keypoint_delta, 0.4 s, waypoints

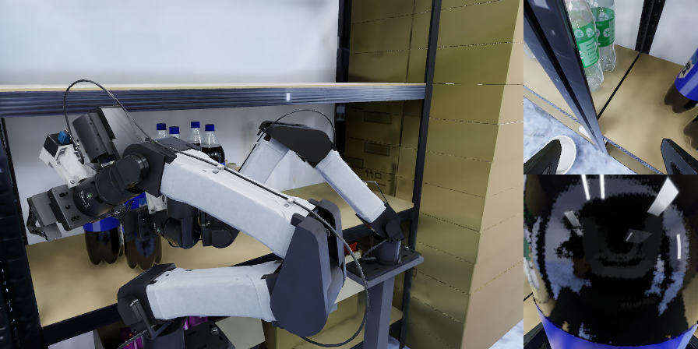R -280 295 780, -72 -1 69, 69 -3 72, 91. L -331 220 554, -80 47 38, 43 1 90, 92. Camera 437, 0 26 97, 100 0 0

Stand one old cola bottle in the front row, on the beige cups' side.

R500500500524498526475500474 L500500500502500504498500496
